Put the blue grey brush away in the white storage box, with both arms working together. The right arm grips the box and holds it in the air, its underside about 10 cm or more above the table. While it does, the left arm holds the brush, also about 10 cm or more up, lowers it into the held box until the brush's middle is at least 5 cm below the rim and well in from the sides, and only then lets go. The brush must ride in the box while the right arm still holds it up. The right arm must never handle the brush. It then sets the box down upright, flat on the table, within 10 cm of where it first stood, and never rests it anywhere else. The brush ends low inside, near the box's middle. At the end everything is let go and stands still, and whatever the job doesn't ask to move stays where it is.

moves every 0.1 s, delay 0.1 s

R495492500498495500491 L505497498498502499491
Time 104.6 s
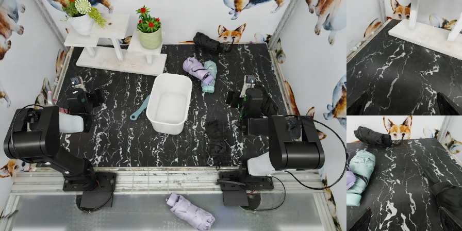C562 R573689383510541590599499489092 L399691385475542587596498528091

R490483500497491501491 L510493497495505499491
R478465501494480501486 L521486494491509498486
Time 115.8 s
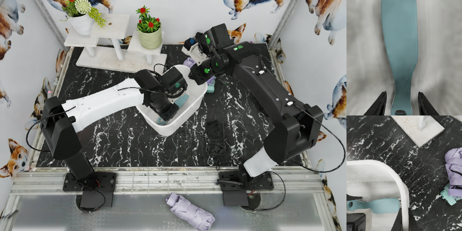C562 R514651374449579534570514570005 L492672346518596520572501430042

L490433505509500499500
L484429503509500497500
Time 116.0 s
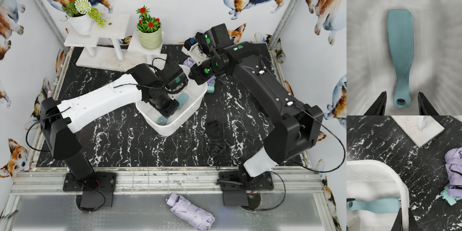C562 R514651374449579534570514570005 L493662347520595524572502431042

R493498507500494500496 L477429501510501494500
R486495513500489500496 L474425500511501489500
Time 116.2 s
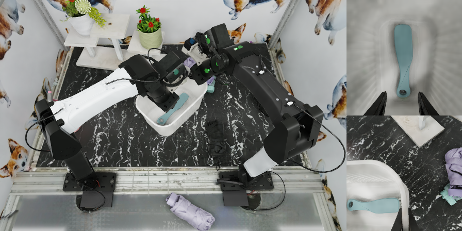C562 R514651374449579534569513571005 L493653347522594526572502430042

R471490528500477500496 L467430493512501488500
R458490537498466500496 L462436485511501487500
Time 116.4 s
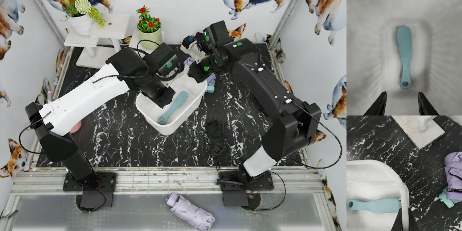C562 R511648378448579532564511576005 L488643347527591531573502431042

R456516537497460500496 L466456479508502491500
R462544528495458499496 L471473480505502495500
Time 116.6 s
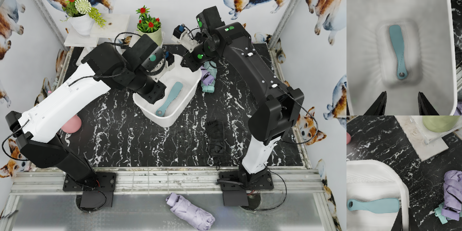C562 R502645390442577526550508587005 L482634344533587536573500432042

R476573510492464498496 L482490488502502499500
R483585503491470498496 L491498496
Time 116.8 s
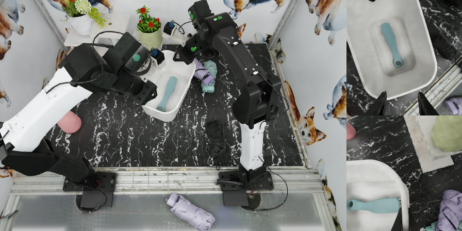C562 R497655395440579514533508594005 L479632341534587536573500431042

R491578496492479500496 L496498500
R493567496495487502496 L497497501
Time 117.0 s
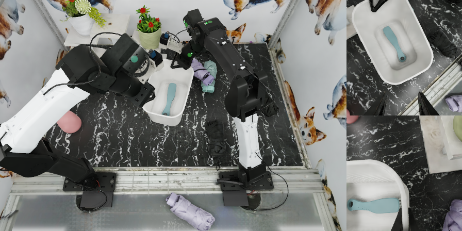C562 R496668395441581504522511597005 L479632341534587536573500431042

R495551497496492503496 L498496501502502499500
R495537499497495504496 L498496501502501499500
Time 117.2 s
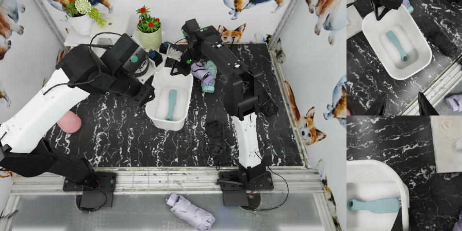C562 R496677394442581501518512598005 L478633341533587535572500431042

R495520500498497504496 L499496501502501498500
R496514498496498504496 L499495500502501498500
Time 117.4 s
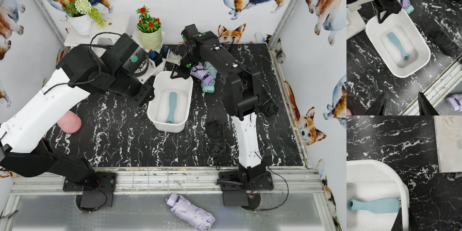C562 R495679395440580501517511598005 L478633341533587535572501430042

R499514497496499502496 L500495500
R500513497496499501496 L501495501
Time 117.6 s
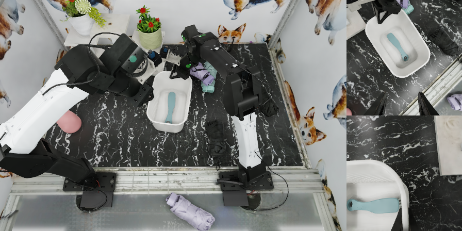C562 R494679395439579501517512598005 L477632341534587536571501430042

R501513497496499500496 L502497501
R501512497496499500496 L502499501
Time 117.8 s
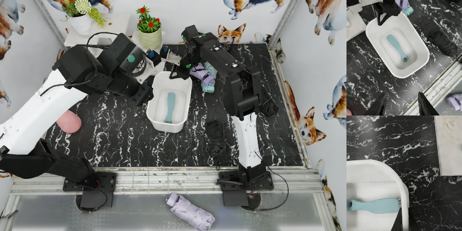C562 R494679395438579501517512598005 L478632341535586536571501430042

R501512497496499500540
R501512497497499500540
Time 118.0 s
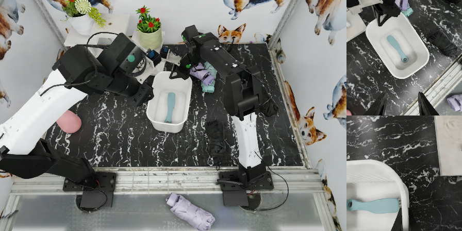C562 R494679395438578501516512598017 L478632341535586536571501430042

R501512497497499499537
R502511497497499498511
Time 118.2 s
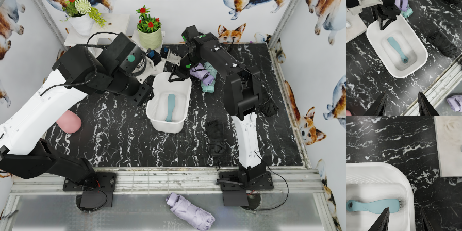C562 R494680395437578500516513598048 L478632341535586537571501430042

R502508498498500498506
R502503498
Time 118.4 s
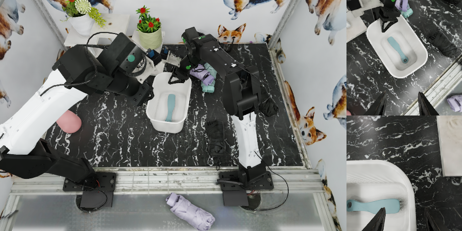C562 R494682395438578498515514598053 L478632341535586537571501430042

R502499498
R502499498
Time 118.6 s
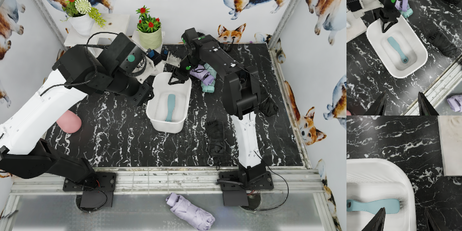C562 R494682395438578498515515598053 L478632341535586537571501430042

R503492498
R505484499
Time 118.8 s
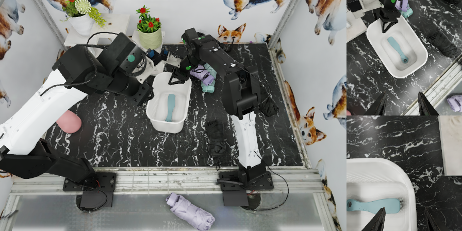C562 R494683394438578497515515598053 L478632341535586537571501430042

R510469499
R515454501
